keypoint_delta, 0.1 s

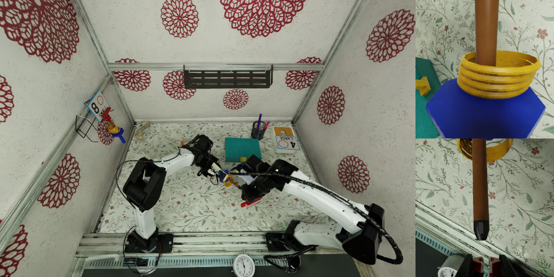R 164 713 276, -25 97 4, 87 21 45, 25. L 61 776 421, 67 74 -5, -57 47 -68, 19. Camera 885, 0 77 64, 100 0 0

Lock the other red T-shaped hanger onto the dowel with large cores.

R499484501501498522475492510 L500500500510491513489509487
